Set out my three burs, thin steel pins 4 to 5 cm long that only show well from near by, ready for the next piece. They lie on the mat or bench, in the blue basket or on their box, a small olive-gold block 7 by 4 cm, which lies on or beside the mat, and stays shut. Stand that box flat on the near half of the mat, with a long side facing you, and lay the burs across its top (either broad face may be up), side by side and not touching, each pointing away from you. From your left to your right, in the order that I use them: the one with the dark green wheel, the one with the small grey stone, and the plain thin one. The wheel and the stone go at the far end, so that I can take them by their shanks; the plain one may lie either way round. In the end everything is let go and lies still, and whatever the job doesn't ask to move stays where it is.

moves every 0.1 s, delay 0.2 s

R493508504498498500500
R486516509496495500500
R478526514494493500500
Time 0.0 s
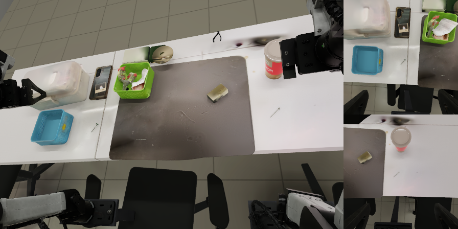C559 R542603324502589545600499497094 L364603335500589546600500499094

R474531520494492499500
R475530521494493499500
R476529522495493498500
R477528522495493498500
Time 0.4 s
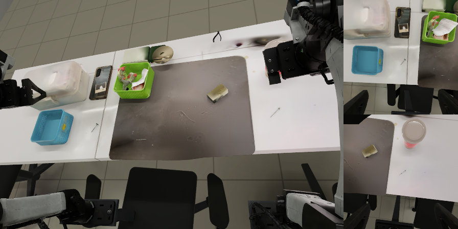C559 R535611327497593537600501508094 L364603335500589546600500499094

R476530522495493497500
R476531522495493497500
R475532522495493497500
R475532521495493497500
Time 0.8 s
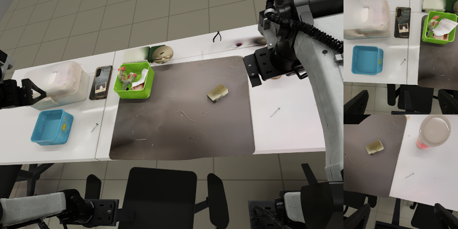C559 R526620333494595530598501518094 L364603335500589546600500499094

R475532521495493496500
R474532520494492496500
R474533520494492496500
R474531521494492496500
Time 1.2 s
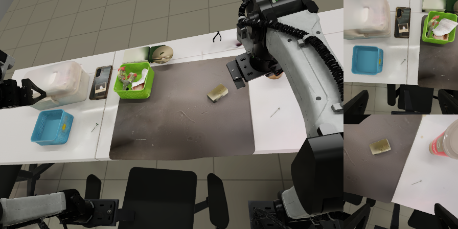C559 R518631339493597522596501528094 L364603335500589546600500499094

R474528523496491495500
R473524525497491495500
R473524524497490495500
R473525523497490495500
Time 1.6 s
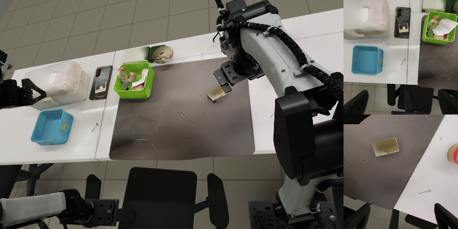C559 R509643345494599511593502536094 L364603335500589546600500499094

R473527522496489495500
R475526520496489495500
R477523517496489495500
R482520513496490495500
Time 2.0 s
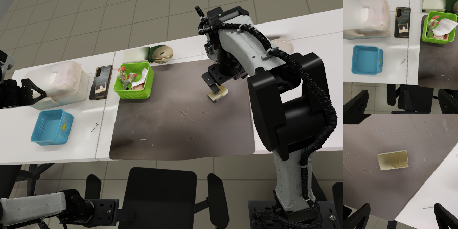C559 R500653352496600505589502545094 L364603335500589546600500499094

R486515510497492495500
R490512506497493495500
R494511502497494495500
R496511499496495496500
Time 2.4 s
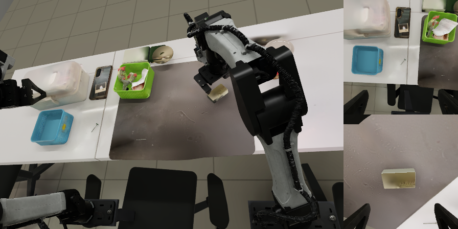C559 R494660358497600503586501552094 L364603335500589546600500499094

R498511498496496496500
R498510498497497496500
R497510498497497497500
R496509499498497497500
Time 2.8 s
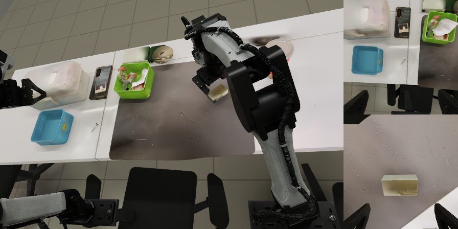C559 R493663359498600501584501554094 L364603335500589546600500499094

R496510500498497497500
R497508501499497497500
R497505501499497497500
R498503501500498498500
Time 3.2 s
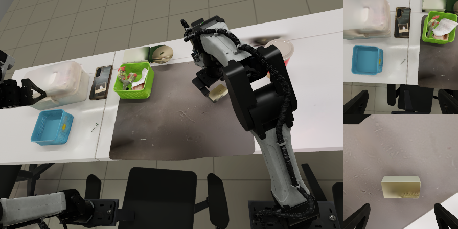C559 R492665358499600499584501554094 L364603335500589546600500499094

R498502501500498498500
R498502501499498497500
R499502500499498497500
R499502499499498498500
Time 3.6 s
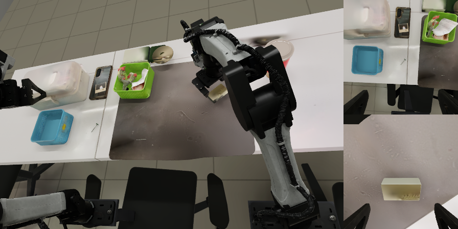C559 R492665359499600500584501554094 L364603335500589546600500499094

R501502495498498498500
R502501496
R502501496
R502501496
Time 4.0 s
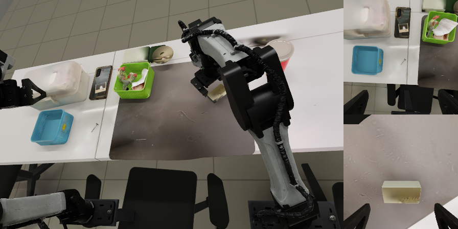C559 R491666360500600501583499556094 L364603335500589546600500499094

R501500496
R501499498
hold
hold
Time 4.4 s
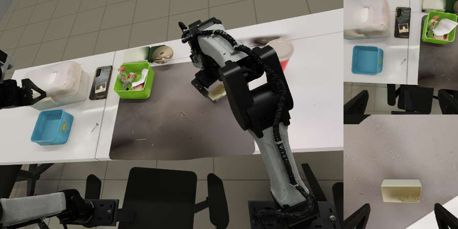C559 R492666359501600499583499556094 L364603335500589546600500499094

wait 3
R500510499
R501519498
R501519498
R501523499
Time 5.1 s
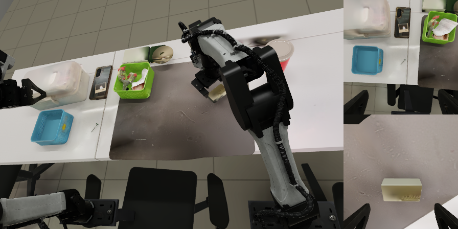C559 R492666358501600499583500556094 L364603335500589546600500499094

R499522503
R499524503
R499522504
R499517504
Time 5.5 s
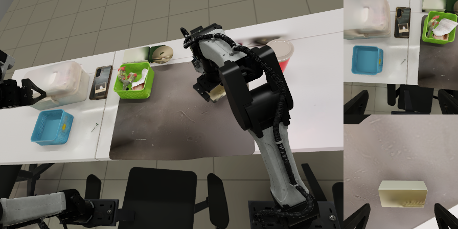C559 R492671357502600497583500556094 L364603335500589546600500499094

R499512504
R499510503502501501495
R500509502501501501495
R500509501501501500492
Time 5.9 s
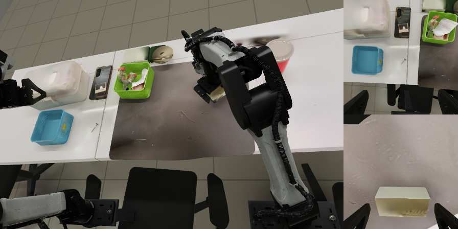C559 R492674358502600498583500556093 L364603335500589546600500499094

R500509500501501500492
R500508500501501500492
R500505501501501500492
R499501502501500500492
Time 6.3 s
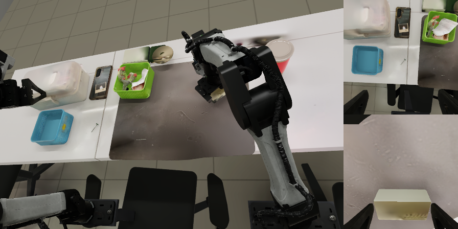C559 R492675358501600498583500556083 L364603335500589546600500499094

R500500502500500500492
R500500500500500500492
R500500500500500500492
R500498500500500500492
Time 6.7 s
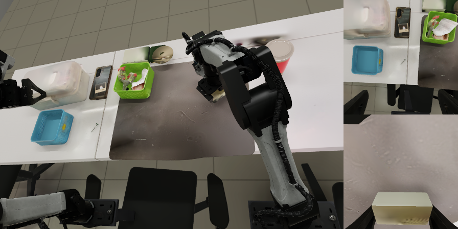C559 R492676358501600499583500556071 L364603335500589546600500499094

R500498500500500500492
R500498500500500500495
R500498500500500500495
R500496500500500500506
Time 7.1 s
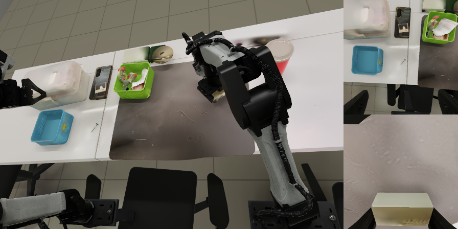C559 R492676358501600499583500556068 L364603335500589546600500499094

R500493500
R500488500
R500483500
R500483500
R500485500
R501488498
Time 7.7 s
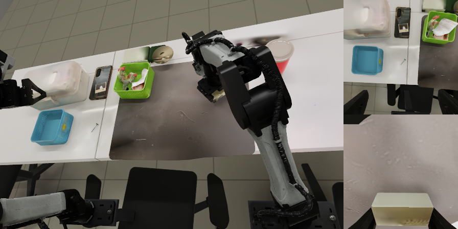C559 R492676358501600499583499556068 L364603335500589546600500499094

R501488498
R501489498
R501489498
R501489499
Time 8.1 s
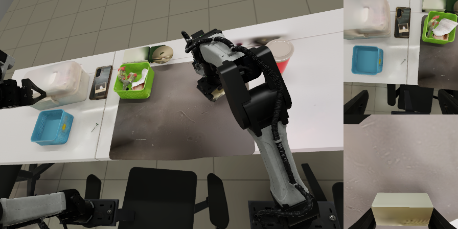C559 R492675358501600499583500556068 L364603335500589546600500499094

R500491500
R500492501
R500494501
R500495501
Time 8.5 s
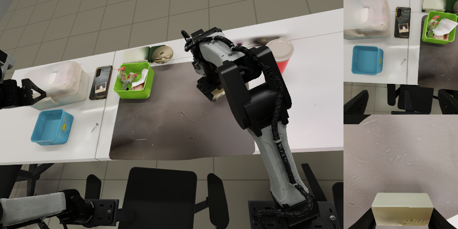C559 R492674358502600498583500556068 L364603335500589546600500499094

R500495501
R499495502
R499495502
R500496501
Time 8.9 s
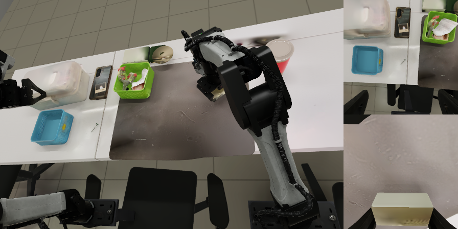C559 R492673358502600497583500556068 L364603335500589546600500499094

R500498501
hold
hold
hold
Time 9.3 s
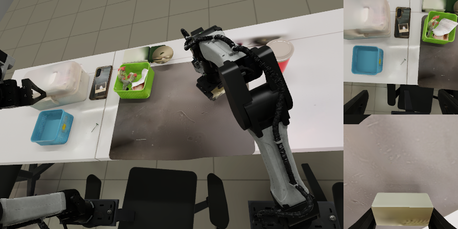C559 R492672358501600499583500556068 L364603335500589546600500499094

hold
R495501494500504500500 L500513501497503500460
R489501488500507500500 L500526503495507500460
R483502481500511500500 L501539504492510500460
R479503476500514500500 L501543507492513500469
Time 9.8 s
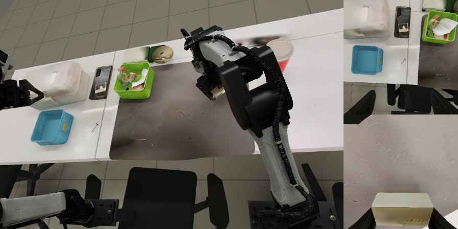C559 R492672358501600499583499555068 L364604335501589545600500498065

R478505476500516500500 L502543511494515500479
R484506485501514501500 L502530511497513500494
R485506486501515501500 L502530511497513500500
R484507485502516501500 L502532511497514500500
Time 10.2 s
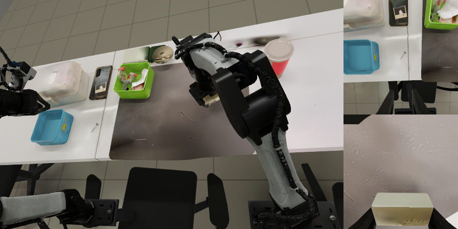C559 R485671350502600497588499547068 L364618334503594534599500490025

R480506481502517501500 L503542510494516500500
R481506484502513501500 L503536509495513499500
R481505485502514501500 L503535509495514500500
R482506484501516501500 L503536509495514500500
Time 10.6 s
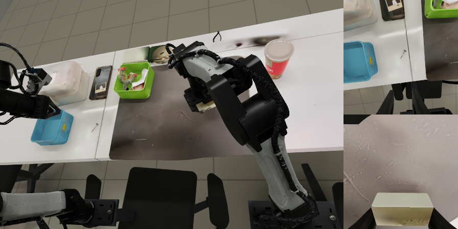C559 R480671344503600497593499536068 L364629336505596527598500479024

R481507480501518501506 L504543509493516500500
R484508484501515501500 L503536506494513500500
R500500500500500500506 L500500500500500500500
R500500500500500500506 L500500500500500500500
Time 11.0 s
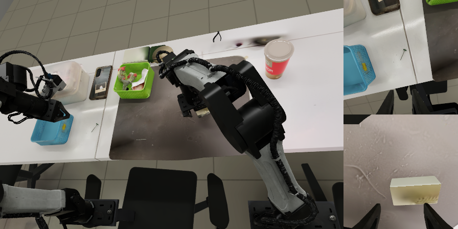C559 R474670339502600498597498524062 L363641338507598519595499469024

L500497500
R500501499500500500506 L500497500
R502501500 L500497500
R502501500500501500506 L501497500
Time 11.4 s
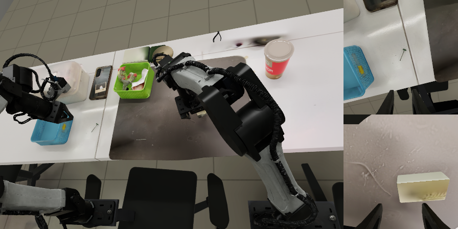C559 R473670338502600498597498524057 L363643338507598517595498468024

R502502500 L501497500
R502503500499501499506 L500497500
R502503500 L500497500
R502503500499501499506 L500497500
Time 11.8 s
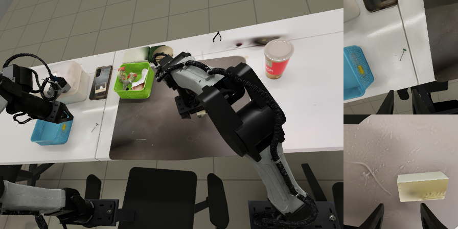C559 R473670338502600498597498524053 L363643338507598517595498468024

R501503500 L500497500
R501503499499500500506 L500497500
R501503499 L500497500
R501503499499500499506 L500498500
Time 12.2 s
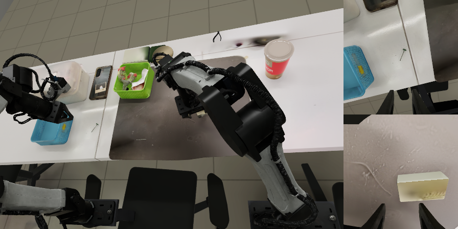C559 R473670338502600498597498524049 L363643338507598517595498468024

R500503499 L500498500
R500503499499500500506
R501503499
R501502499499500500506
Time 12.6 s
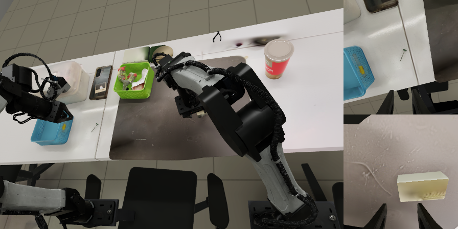C559 R473670338502600498597498524044 L363643338507598517595499468024

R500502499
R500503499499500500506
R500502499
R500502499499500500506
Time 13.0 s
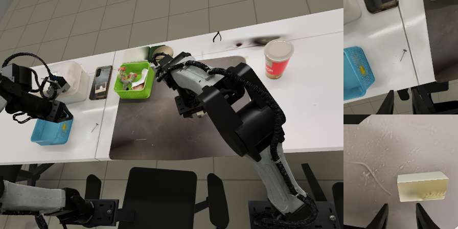C559 R473670338502600498597498524040 L363643338507598517595499468024

R500502499
R500502499499500500506
R500502499
R500502499500500500506
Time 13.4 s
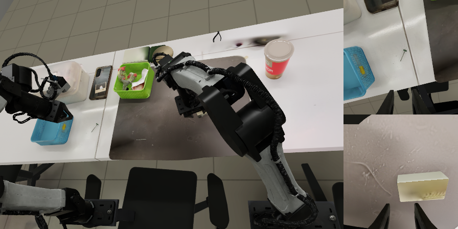C559 R473670338502600498597498524035 L363643338507598517595499468024

R500502499
R500502499500500500506
R500502499
R500502499500500500506
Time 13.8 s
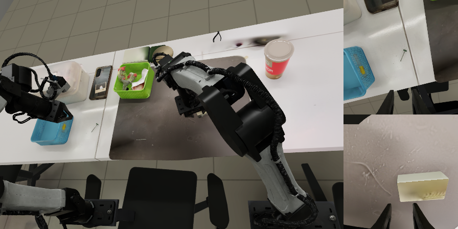C559 R473670338502600498597498524031 L363643338507598517595499468024

R500502499
R500502499500500500506
hold
R500501500500500500506
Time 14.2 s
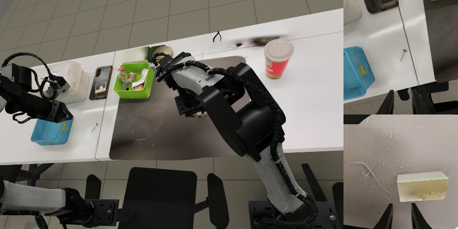C559 R473670338502600498597498524027 L363643338507598518595499468024

hold
R499500501500500500506
hold
R499500501500500500506
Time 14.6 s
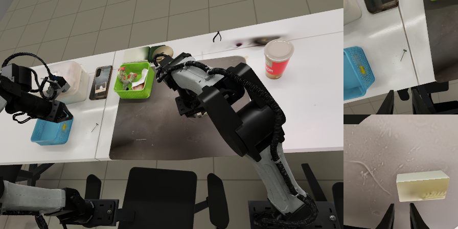C559 R473670338503600498597498524022 L363643338507598518595499468024

hold
R499500502500500500506
hold
R499499502500500500506
